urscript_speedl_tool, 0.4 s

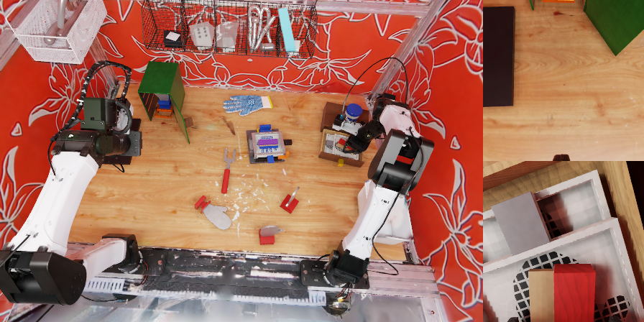R 427 816 551, -20 97 16, 57 -2 82, 55. L -299 640 431, 2 82 58, 100 0 -4, 0. Camera 857, 2 86 50, 100 -2 0

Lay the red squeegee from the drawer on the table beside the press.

speedl(in_tool([-0.002, 0.027, -0.030, -0.13, -0.01, -0.03]), a=5) # right
rq_move(100) # right
speedl(in_tool([0.000, 0.000, 0.000, 0.00, 0.00, 0.00]), a=5) # left
rq_move(255) # left
